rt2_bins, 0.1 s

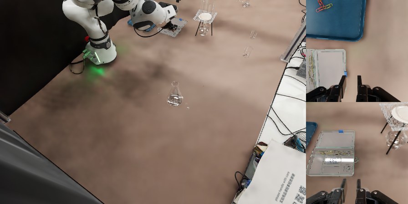R 289 -176 103, 0 64 -77, 100 1 0, 21. L 185 102 137, 0 0 -100, 0 100 0, 24. Camera 845 -1142 900, -36 44 -82, 83 55 -7

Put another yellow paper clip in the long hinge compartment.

0 127 129 128 130 129 128 196 128 128 128 128 128 128 185
